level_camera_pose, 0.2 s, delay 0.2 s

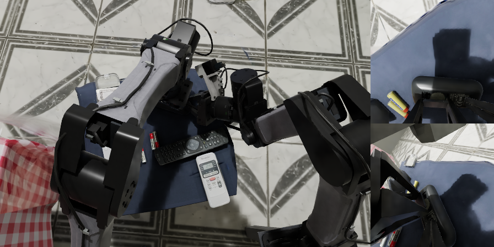R 0 699 286, -85 43 32, 53 63 57, 0. L -47 694 293, -10 99 9, 94 13 -31, 32. Camera 716, 0 95 31, 100 0 0
R500675321415543532553563557000 L488673323490599509594513469032

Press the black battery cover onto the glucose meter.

R500676321416544531554563556000 L489669324492599512594511469033
